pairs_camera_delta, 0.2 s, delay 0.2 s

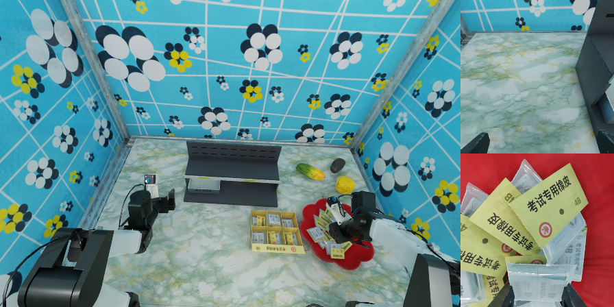R 387 284 793, 0 41 91, 96 -25 11, 40. L -266 142 825, 0 -41 91, 100 2 1, 93. Camera 797, 3 -67 -74

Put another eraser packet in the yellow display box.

R: position x=-9 y=-24 z=-39 rotation rx=-3.2 ry=-4.5 rz=-7.7 grip=-4 | L: position x=+0 y=+0 z=+0 rotation rx=+0.0 ry=+0.1 rz=+0.1
